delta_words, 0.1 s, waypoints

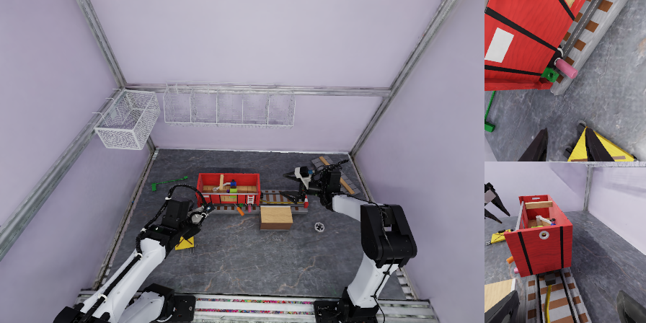R 182 705 469, -95 16 27, 28 0 96, 89. L -179 749 340, 14 79 60, 55 45 -71, 34. Camera 859, 1 77 64, 100 -1 0

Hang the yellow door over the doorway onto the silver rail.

R left 1 up 1 tipright 1 open 1 L left 37 down 16 near 45 tipnear 22 ccw 25 tipright 7 open 1
